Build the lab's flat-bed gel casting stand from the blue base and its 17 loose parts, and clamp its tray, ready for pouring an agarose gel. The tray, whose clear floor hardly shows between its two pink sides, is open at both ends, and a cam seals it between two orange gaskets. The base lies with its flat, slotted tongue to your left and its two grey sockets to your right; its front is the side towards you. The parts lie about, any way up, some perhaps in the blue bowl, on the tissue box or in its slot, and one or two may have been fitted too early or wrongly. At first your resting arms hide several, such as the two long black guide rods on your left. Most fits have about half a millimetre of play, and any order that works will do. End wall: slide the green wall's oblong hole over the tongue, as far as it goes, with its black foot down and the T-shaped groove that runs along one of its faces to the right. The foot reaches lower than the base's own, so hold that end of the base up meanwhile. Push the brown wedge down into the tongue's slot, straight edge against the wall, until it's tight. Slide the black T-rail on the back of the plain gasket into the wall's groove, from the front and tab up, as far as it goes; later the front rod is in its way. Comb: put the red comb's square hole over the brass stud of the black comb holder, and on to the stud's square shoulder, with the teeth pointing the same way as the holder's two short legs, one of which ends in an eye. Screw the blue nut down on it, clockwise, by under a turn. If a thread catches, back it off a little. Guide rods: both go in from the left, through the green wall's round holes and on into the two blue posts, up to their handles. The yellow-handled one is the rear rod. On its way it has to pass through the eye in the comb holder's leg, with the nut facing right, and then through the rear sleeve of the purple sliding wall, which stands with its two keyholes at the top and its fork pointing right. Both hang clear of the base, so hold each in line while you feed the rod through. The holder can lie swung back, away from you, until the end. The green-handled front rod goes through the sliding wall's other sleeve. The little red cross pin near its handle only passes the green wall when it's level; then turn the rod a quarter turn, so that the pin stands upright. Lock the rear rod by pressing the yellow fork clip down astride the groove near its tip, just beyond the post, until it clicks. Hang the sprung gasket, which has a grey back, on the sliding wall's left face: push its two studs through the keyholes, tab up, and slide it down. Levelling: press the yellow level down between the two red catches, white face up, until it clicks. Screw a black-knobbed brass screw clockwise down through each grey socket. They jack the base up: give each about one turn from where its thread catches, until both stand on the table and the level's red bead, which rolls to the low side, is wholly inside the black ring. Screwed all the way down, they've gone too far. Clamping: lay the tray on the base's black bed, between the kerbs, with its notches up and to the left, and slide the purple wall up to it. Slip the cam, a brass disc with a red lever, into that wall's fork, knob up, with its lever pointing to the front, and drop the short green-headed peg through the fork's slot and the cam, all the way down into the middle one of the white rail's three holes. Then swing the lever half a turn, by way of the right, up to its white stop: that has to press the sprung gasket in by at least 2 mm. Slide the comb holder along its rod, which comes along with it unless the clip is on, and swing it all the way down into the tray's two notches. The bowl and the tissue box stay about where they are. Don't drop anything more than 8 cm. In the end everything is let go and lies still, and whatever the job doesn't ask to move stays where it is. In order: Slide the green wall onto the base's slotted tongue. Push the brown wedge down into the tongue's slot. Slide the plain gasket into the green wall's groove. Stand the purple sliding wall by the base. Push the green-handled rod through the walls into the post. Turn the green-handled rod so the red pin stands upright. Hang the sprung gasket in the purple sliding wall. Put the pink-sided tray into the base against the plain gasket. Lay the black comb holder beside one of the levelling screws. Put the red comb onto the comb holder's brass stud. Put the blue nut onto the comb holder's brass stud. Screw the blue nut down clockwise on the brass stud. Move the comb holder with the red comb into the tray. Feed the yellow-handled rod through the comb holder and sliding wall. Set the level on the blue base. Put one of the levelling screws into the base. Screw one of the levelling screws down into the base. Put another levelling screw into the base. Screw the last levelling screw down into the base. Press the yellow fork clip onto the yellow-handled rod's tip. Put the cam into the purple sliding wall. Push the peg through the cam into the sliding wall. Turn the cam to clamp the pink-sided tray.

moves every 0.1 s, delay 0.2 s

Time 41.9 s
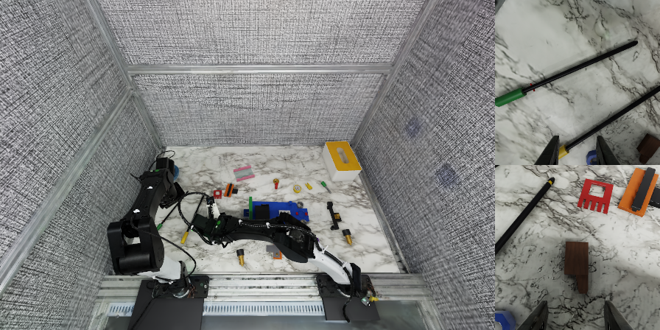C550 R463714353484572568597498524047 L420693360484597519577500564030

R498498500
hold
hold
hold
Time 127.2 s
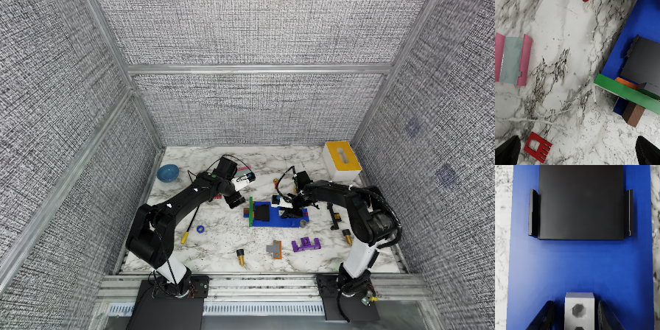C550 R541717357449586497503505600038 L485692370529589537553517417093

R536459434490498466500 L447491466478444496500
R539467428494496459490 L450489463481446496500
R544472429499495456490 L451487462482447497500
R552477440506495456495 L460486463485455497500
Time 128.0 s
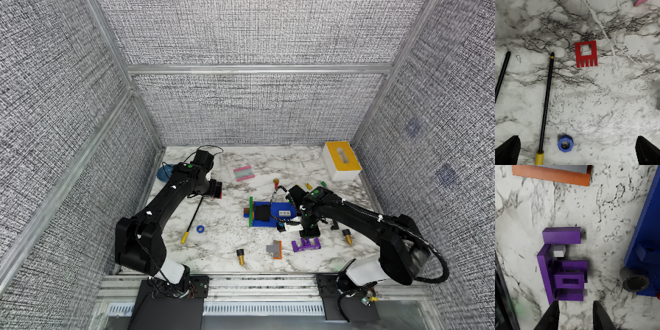C550 R560704324514599496493505600029 L455683365498595531600504496093

R518506492505497493500 L504497479494499496500
R507501500504499499500 L505499478494499497500
R501497502504499501500 L506500479494500497500
R500493503504499501500 L506500479494500497500
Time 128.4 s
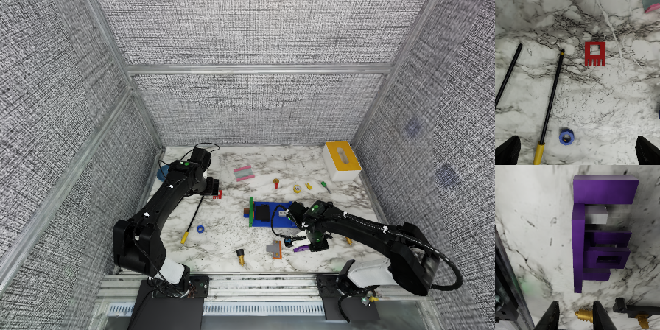C550 R568708319527596500490503600029 L454681365497595531600503500093

R500492503504499501500 L506500479494500497500
R500492502503499501500 L505500481494500497500
R501492502503499501500 L505502485495500497500
R500492501 L505504490496501498500
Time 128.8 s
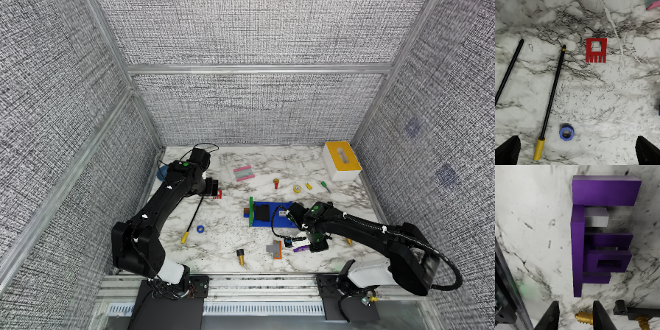C550 R568708320526597501490502600029 L453680362497596529600502501093

R501494501 L504504495497501499500
R501496500 L502504497
R500497500 L500503499
R499497500 L500503500
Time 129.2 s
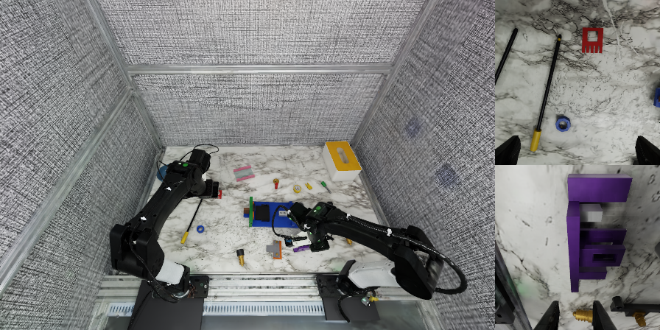C550 R568707320525597503490499600029 L455680360499596526600500501093

R498498501 L500502500
L500502501
hold
hold
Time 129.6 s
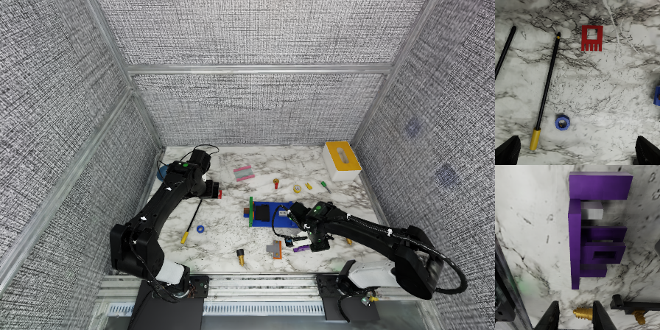C550 R568706320526597503490499599029 L455680360500597526600500501093

hold
hold
hold
hold
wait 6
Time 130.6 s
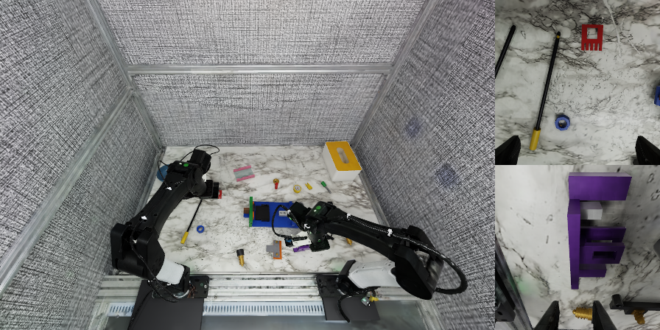C550 R568706320526597503490499599029 L455681360499597526600500501093

R501513503501500501500
R503525506502500502500
R506532505
R509533503500500500500
R507523502500500499500
R507515500499500499500
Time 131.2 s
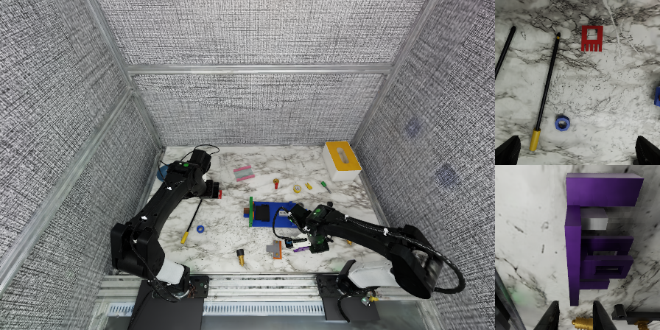C550 R569714320525597504490499599029 L455681360499597526600501501093

R505509499
R506507499
R506506498
R506506498
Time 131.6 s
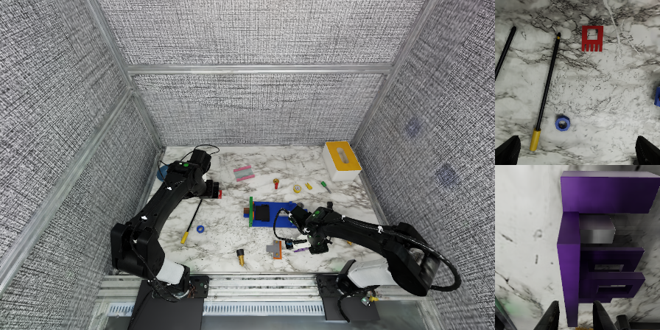C550 R569715321525597504489499599029 L455681360499597526600501501093

R506506497
R506506497
R505504498
R503502500
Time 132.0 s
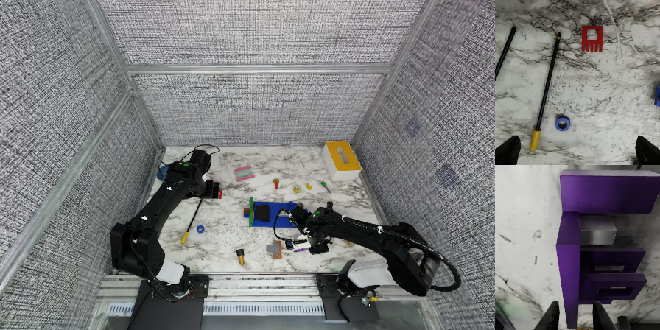C550 R570716320525597503490499599029 L455681360499597526600501501093

hold
hold
hold
hold
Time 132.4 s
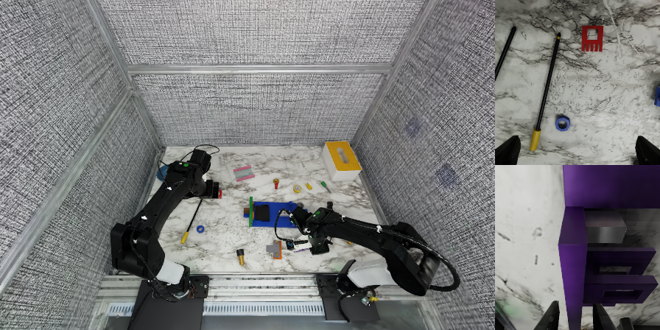C550 R571717320525597503490500599029 L455681360499597526600501501093

R500500499500500500472
R500500499500500500472
R500500499500500500489
R500500499500500500493
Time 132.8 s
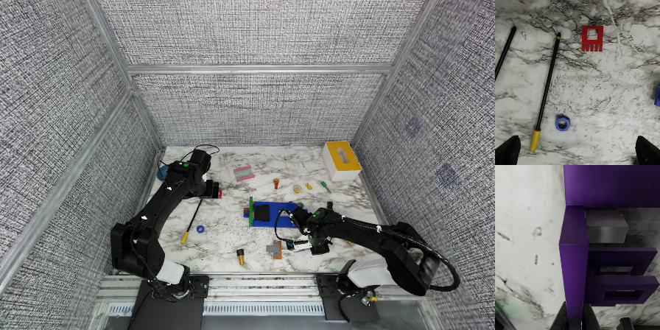C550 R571717320526597503490500599008 L455681360499597526600501501093

R500500500500500500493
R500500500500500500493
R503486495498501498493 L489498501500503500500
R507471491496501496493 L479496502500506500500
R501455492496504498493 L462501502500505500500
R493444497498507501493 L450505500501504499500
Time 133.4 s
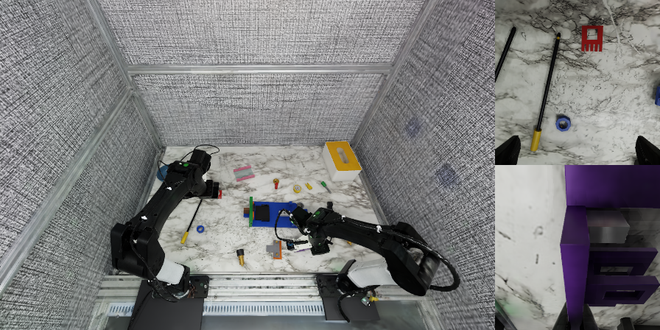C550 R572715319527596501490502599008 L453681360499597526600501499093

R471442503499518508493 L458502495500504499500
R454444505498526514493 L471494493500504499500
R434455507495534520493 L481489496500509501500
R422466508493539523493 L482489497499513503500
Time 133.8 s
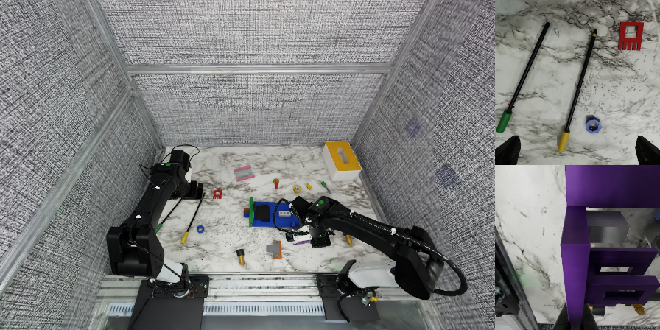C550 R564698323521598501501498600008 L436684360497597523600503501093

R416477507489541522493 L465499496496519505500
R412480506487541523493 L451512495493524507500
R410484505484541522493 L439530487489528507500
R408486504483540522493 L436541481487531506500
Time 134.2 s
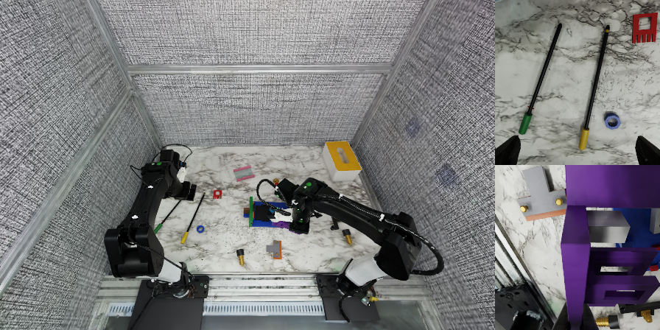C550 R541690329500600492536507593008 L426684359494598520599508489093

R404490503480539521493 L439548473487530503460
R402493502478537521493 L444550470488529501460
R404502501477534520493 L456546470491523499461
R406508501477530519493 L466541472493518498481
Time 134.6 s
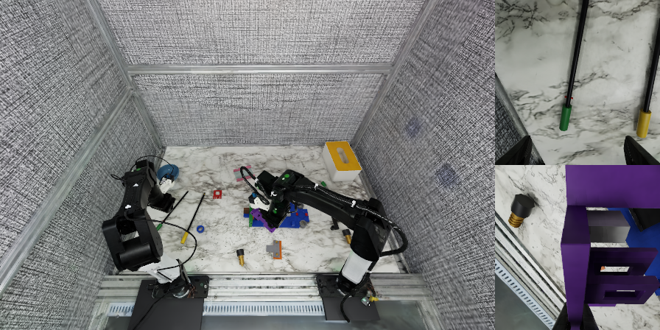C550 R515690331480596479564529571008 L405699350494600505594507466055

R423519499481522516493 L482529481496511497491
R438527499486516514493 L493520487497504497500
R464523498492508509493 L499510494
R484519496496502505493 L501505496
